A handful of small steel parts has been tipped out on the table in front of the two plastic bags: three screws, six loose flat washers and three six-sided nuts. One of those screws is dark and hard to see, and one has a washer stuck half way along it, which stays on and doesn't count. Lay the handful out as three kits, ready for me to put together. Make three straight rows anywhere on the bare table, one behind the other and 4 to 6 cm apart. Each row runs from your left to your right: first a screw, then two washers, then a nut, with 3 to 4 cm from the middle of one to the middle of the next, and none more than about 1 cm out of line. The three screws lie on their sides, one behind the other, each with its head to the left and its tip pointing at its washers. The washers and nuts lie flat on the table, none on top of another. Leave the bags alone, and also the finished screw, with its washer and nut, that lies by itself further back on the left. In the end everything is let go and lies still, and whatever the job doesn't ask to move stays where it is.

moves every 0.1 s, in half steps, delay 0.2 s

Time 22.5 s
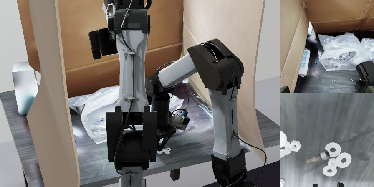C528 R516698530498600503552504415024 L480598507466554577591500541092

R502494504
R500494502
R500494502
R500494502
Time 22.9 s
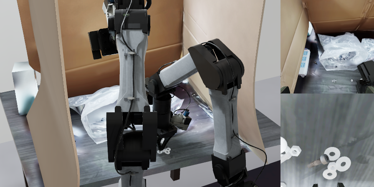C528 R517698530498600503551504414024 L480598507466554577591500541092

R498494502
R498496502
hold
hold
hold
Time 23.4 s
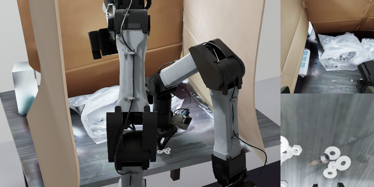C528 R517698530497600503550504414024 L480598507466554577591500541092

R502508500498500498500
R502516498496500496500
R504524496494500495500
R506530496491500493500
R505534494491500493500
R504532496491500493500
R504524496494500495500
R504520498494500495500
R502514498
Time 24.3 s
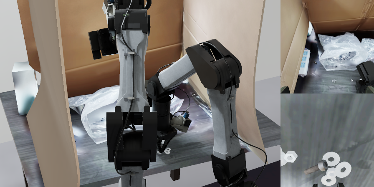C528 R517700530499600501551502414024 L480598507466554577591500541092

R502514498
R502512500
R502512500
R500508500
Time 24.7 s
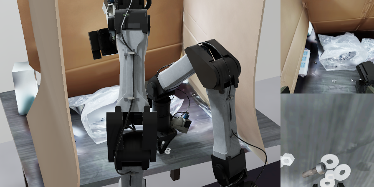C528 R517701530500600500551500414024 L480598507466554577591500541092

R500506502
R500506500
R502506500
R502506498
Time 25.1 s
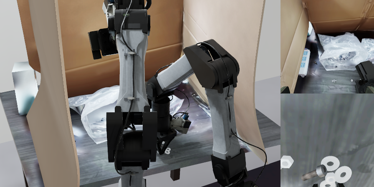C528 R517702530500600499551499414024 L480598507466554577591500541092

R502506498
R502506498
R502506498
R502506498
R504506496
R504506496
R502504498500500500486
R502502498500500500486
R504500494500500498493
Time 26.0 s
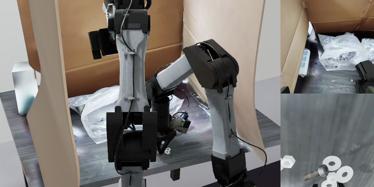C528 R517702530500600500550500414020 L480598507466554577591500541092

R505502494500500498494
R502484498504500502494
R498468500508500505494
R498460502511500507504
R498452502515500511500
R498460502513500509500
R502472498508500505500
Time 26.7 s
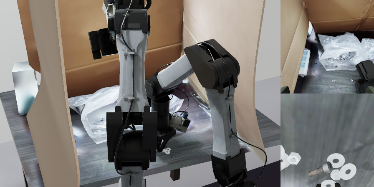C528 R516701531499600501550501414016 L480598507466554577591500541092

R502480498504500504500
R502482498
R502482498
R500482498506500504500
R500484498
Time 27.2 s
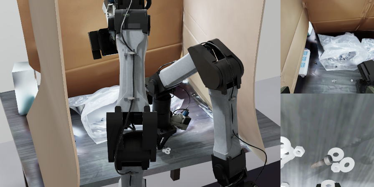C528 R516698531497600504550505414016 L480598507466554577591500541092

R500488500
R500496500
hold
hold
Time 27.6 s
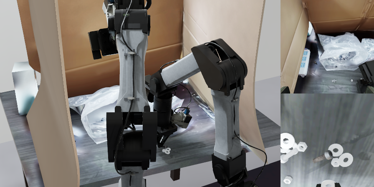C528 R516696531495600506550508414016 L480598507466554577591500541092

R459492509498482496500
R415484521496466494500
R357486538498444494500
R329498540498430494500
R371510522496432494500
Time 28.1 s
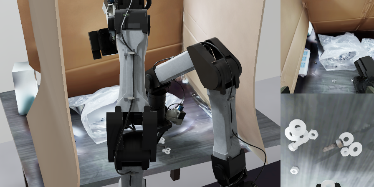C528 R509694533497600503557505418016 L480598507466554577591500541092

R422518508498438494500
R463528493498458496500
R469538488500472498500
R477540488498482498500
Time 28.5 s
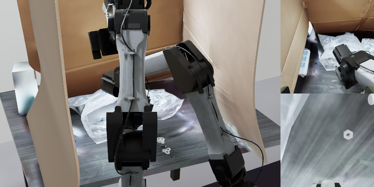C528 R491694536499600500579501438016 L480598507466554577591500541092

R485544491498488496500
R493540493498492496500
R497538492498494496500
R497532492498494494500
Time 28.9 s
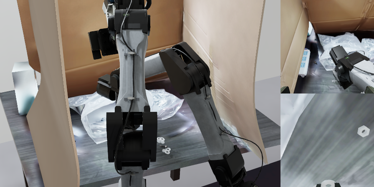C528 R488697535499600501583502444016 L480598507466554577591500541092

R497528492498494494500
R495526492498494496500
R496522494498494496500
R496522494498494496500
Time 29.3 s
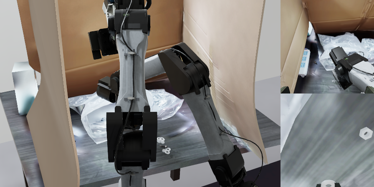C528 R488698535499600501583501444016 L480598507466554577591500541092

R496522494498494496500
R496518496498494496500
R496510498
R496502502
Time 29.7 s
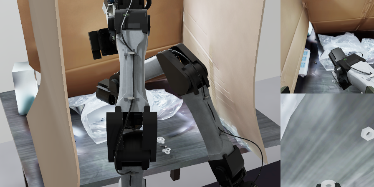C528 R488701534500600499583499445016 L480598507466554577591500541092

R496496504
R496496504
R496496504
R496496504
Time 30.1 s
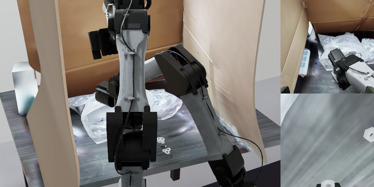C528 R488702533501600498584498446016 L480598507466554577591500541092

R496496504
R496498504
hold
hold
hold
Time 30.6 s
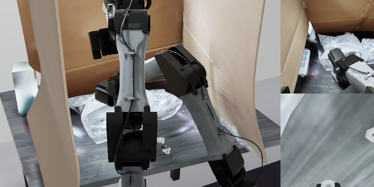C528 R488701534501600499584499446016 L480598507466554577591500541092

hold
R500498500500500500514
R500496500502500502508
R498492502
R498488500
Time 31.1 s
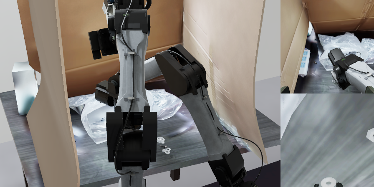C528 R487701534501600499584499446024 L480598507466554577591500541092

R498466500504500506500
R498444502507500509500
R526442496507472507500
R551442490509444507500
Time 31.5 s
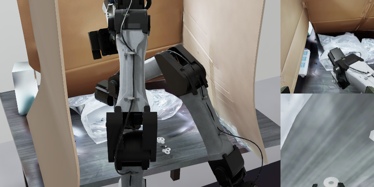C528 R487701534500600500584500446024 L480598507466554577591500541092

R591460479506408502500
R614480477506386496500
R626488476505372494500
R624490472505362494500
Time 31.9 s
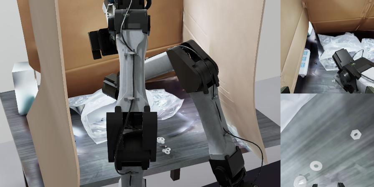C528 R494694532497600503596504473024 L480598507466554577591500541092

R615488479506358496500
R605490487504354496500
R574496496504368496500
R544502498504384498500
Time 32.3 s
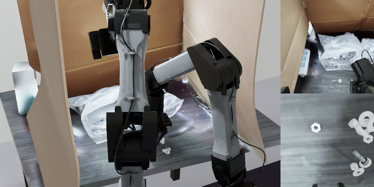C528 R514693529498600502593501536024 L480598507466554577591500541092

R528512500502422500500
R530520502500454500500
R528522500498478500500
R524524494496490500500
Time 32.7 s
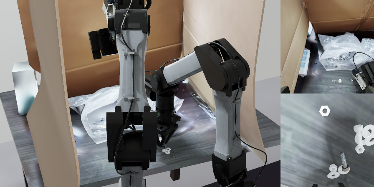C528 R520694530498600503563498578024 L480598507466554577591500541092

R519520488496496498500
R517516485494498498500
R517512485494500498500
R515512485494502498500
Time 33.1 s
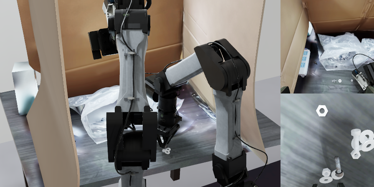C528 R521696532498600505557497582024 L480598507466554577591500541092

R515512485494502498500
R515512485494502500500
R511508489
R505502494
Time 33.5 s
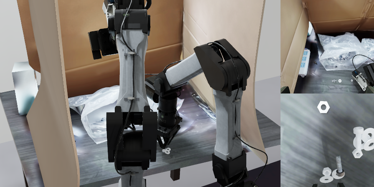C528 R522697531498600504556498583024 L480598507466554577591500541092

hold
hold
R498496500
R496496500
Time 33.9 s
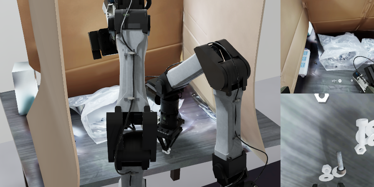C528 R524698530499600502557498582024 L480598507466554577591500541092

R496496500
R496496500
R498496500
R498496500
hold
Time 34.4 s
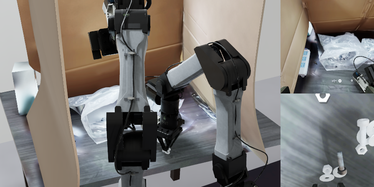C528 R524698530499600502557499582024 L480598507466554577591500541092

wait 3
R502512500498500496500
R502522498496502494500
R502526496494500495500
R504530494491500493500
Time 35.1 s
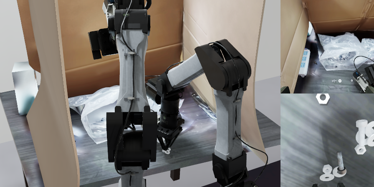C528 R523698530498600503557499582024 L480598507466554577591500541092

R504526494491500493500
R504520496494500495500
R502514498
R502512500
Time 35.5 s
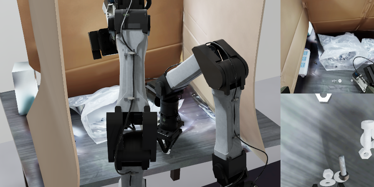C528 R524700530499600500557500582024 L480598507466554577591500541092

R502512500
R502512498
R500508500
hold
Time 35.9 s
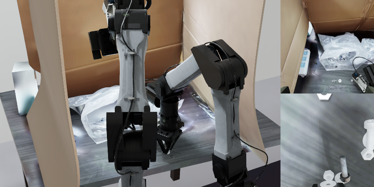C528 R524701529500600500557500582024 L480598507466554577591500541092

hold
hold
hold
hold
hold
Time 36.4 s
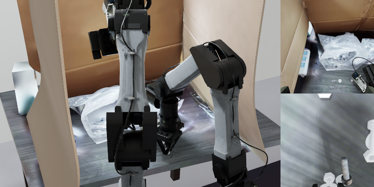C528 R524702529501600499557501582024 L480598507466554577591500541092

hold
hold
R502500500500500500486
R502500500500500500486
R500500498500500500493
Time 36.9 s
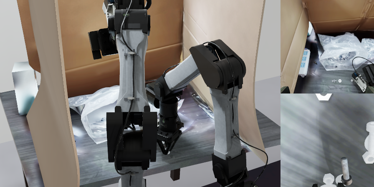C528 R524702530501600499557501582021 L480598507466554577591500541092

R500500498500500500494
R502500498500500500494
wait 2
R498484502506500504490
R495466506511500507490
R496454506513500509504
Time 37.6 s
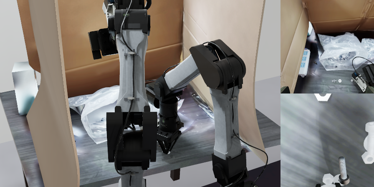C528 R524702530501600499557501582017 L480598507466554577591500541092

R496444506515502509500
R479458510507530507500
R459474517500558506500
R428482532496592506500
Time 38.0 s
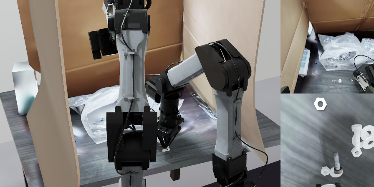C528 R523697531497600504557498582017 L480598507466554577591500541092

R413490535494616504500
R406492532492634503500
R406492532494644502500
R412492525496648502500
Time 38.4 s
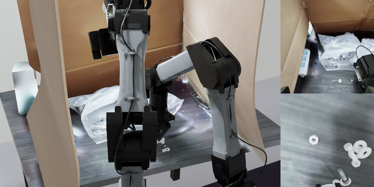C528 R514695535497600503581500559017 L480598507466554577591500541092

R421492516496650500500
R450496508496634498500
R474502506498618500500
R486514497500580500500
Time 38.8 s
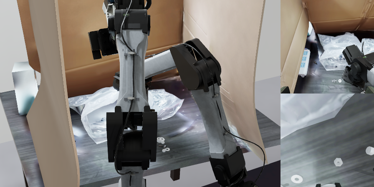C528 R499695539500600500599500487017 L480598507466554577591500541092

R481522489500548500500
R483526487500524500500
R487528487500512500500
R497524488498508498500
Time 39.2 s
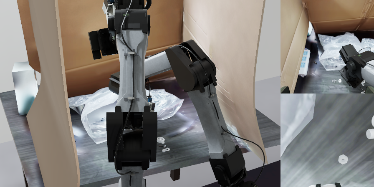C528 R496697539500600500587500450017 L480598507466554577591500541092

R501520488
R501516488
R501512490
R499510490
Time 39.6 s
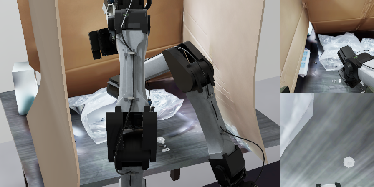C528 R495700539500600500585500447017 L480598507466554577591500541092

R499508490
R499508490
R499508490
R499506492
R500504494
